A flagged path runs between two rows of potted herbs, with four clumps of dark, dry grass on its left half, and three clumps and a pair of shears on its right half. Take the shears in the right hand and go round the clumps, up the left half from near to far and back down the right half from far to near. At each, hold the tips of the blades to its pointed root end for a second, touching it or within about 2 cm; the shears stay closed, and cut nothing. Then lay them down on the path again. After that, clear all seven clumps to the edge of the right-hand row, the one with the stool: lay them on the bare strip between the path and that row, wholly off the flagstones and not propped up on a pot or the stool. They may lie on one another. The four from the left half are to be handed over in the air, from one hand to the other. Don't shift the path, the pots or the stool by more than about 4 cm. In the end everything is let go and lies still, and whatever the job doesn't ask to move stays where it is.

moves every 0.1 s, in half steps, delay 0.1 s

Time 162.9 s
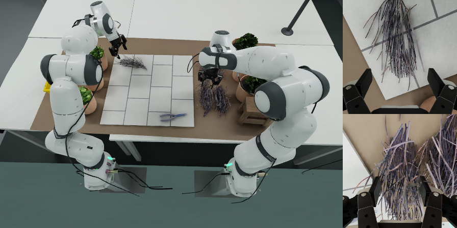C564 R554745416493597478596500473058e591625330 L417745483518598491459499409087e402649372

R528534487506478499490 L506546519
R523534494506484499490 L506532519
R520532498506488499490 L506518519
R516532501506490497490 L505510517
R517532503504490497490 L505506517
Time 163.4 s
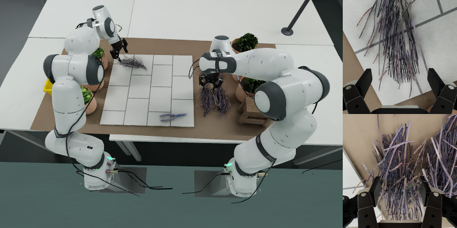C564 R556750414495597478598500478058e591625330 L417750483518598490458499409087e402651374

R513532506504490499490 L507506517
R511534506504490499490 L507506517
R512536508504490499490 L505506515
R512532508504492499490 L503508514
R512526508504492499490 L502508510
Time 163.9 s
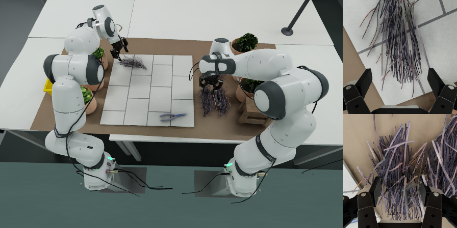C564 R556753413495597478598501479058e591626331 L417750484519598491458500409087e402652375

R512520508504492497490 L501504506
R511516506504492497490
R511514506504492497490
R511514506504492499490 L499496496
R509512504502492500490 L499496494
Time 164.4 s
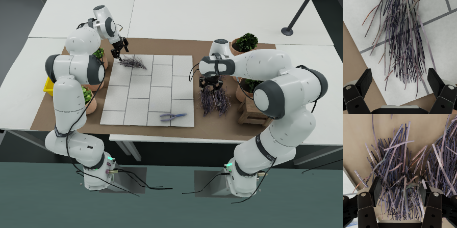C564 R556754414496598479598500480058e591626332 L418751486519598491457500410087e402653376

R507510503 L499498494
R503506504 L499498494
L499498494
L499498494
L499498494
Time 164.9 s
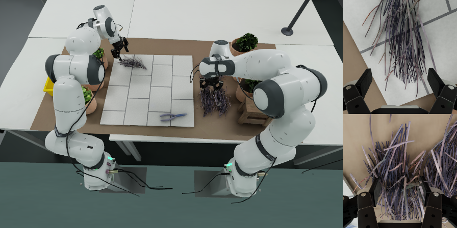C564 R557755414496598479598500483058e591626332 L418751486519598491457500410087e402653376

L499498494
L499498494
L499498494
L499498494
L499498494
L499498494
L499498494
L499498496
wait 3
